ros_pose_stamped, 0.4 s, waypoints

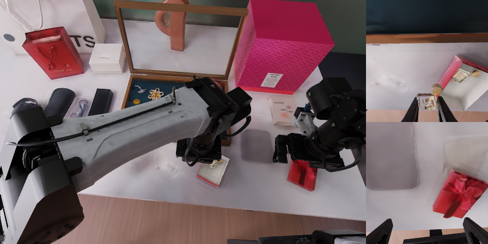R 209 -314 74, 0 0 -100, -18 -98 0, 94. L 233 -56 59, -1 2 -100, -13 -99 -2, 26. Camera 55 -1 553, 51 -5 -86, -5 -100 3
right_pose: {position: {x: 0.2090, y: -0.3135, z: 0.0741}, orientation: {x: -0.996, y: 0.090, z: 0.003, w: 0.001}}
right_gripper: {position: 0.0940}
left_pose: {position: {x: 0.2329, y: -0.0556, z: 0.0589}, orientation: {x: -0.998, y: 0.067, z: 0.007, w: 0.012}}
left_gripper: {position: 0.0262}

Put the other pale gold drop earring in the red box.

right_pose: {position: {x: 0.2033, y: -0.3457, z: 0.0756}, orientation: {x: -0.981, y: 0.193, z: -0.001, w: 0.002}}
right_gripper: {position: 0.0944}
left_pose: {position: {x: 0.2129, y: -0.0845, z: 0.0727}, orientation: {x: -0.982, y: 0.190, z: 0.001, w: 0.002}}
left_gripper: {position: 0.0218}
